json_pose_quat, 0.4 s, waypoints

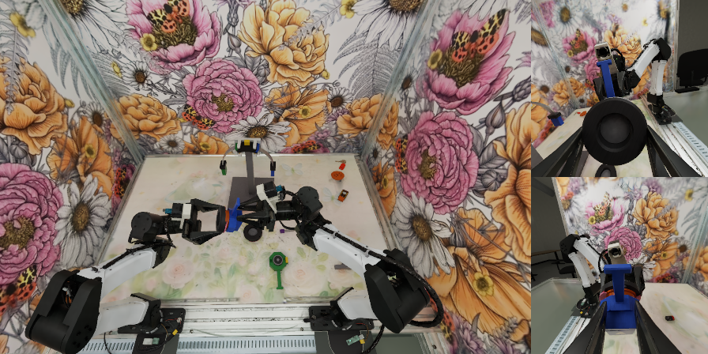R 211 4 316, -9 99 9, 100 9 -3, 37. L 204 77 288, 1 -99 14, -98 -4 -20, 75. Camera -140 -58 887, 64 -1 -77, -1 -100 0
{"right": {"position": [0.211, 0.004, 0.316], "rotation": [0.553, -0.464, -0.489, -0.489], "gripper": 0.037}, "left": {"position": [0.204, 0.077, 0.288], "rotation": [0.474, 0.417, -0.505, 0.589], "gripper": 0.075}}

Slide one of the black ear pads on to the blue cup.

{"right": {"position": [0.209, 0.018, 0.323], "rotation": [0.550, -0.457, -0.492, -0.497], "gripper": 0.038}, "left": {"gripper": 0.035}}
